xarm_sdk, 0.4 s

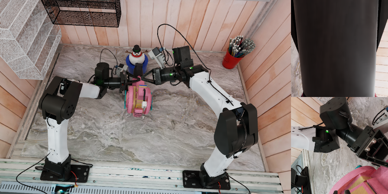R 365 -16 231, 8 91 -40, 66 -35 -67, 7. L 429 22 97, 17 -97 -18, 2 -18 98, 60. Camera -91 -30 853, 50 1 -86, 4 -100 2
right.set_servo_cartesian([365.3, -16.4, 230.7, -120.8, -39.1, 15.7])
right.set_gripper_position(62)
left.set_servo_cartesian([428.6, 21.5, 96.9, 100.2, -0.6, 10.1])
left.set_gripper_position(559)

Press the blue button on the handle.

right.set_servo_cartesian([365.5, -16.5, 230.6, -120.9, -39.1, 15.6])
left.set_servo_cartesian([432.6, 23.8, 97.7, 100.3, -0.8, 11.1])
left.set_gripper_position(434)
